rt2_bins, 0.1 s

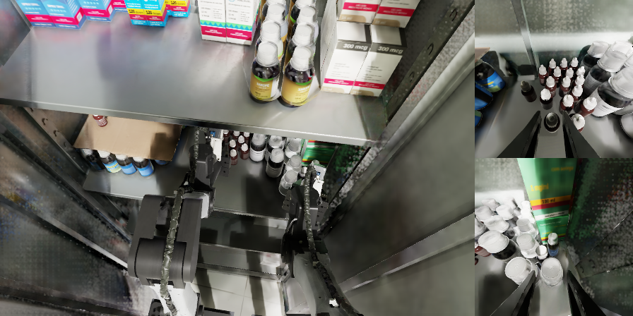R 359 -134 107, 87 -20 -46, -23 -97 -1, 46. L 463 124 76, 90 -10 -42, -11 -99 0, 32. Camera -3 9 843, 50 7 -87, 14 -99 0

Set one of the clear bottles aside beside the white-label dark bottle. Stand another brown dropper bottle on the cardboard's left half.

0 131 127 125 128 128 128 132 128 128 127 128 129 128 170
